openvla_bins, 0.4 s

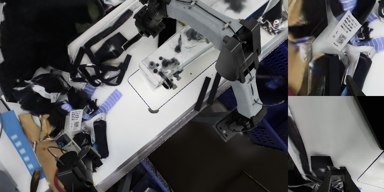R -4 -249 729, -29 12 95, 72 68 14, 19. L -226 177 683, -30 -42 86, 84 -55 2, 36. Camera 773, 0 -11 -99

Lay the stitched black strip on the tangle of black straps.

136 122 145 123 128 134 21 128 128 128 128 128 128 101
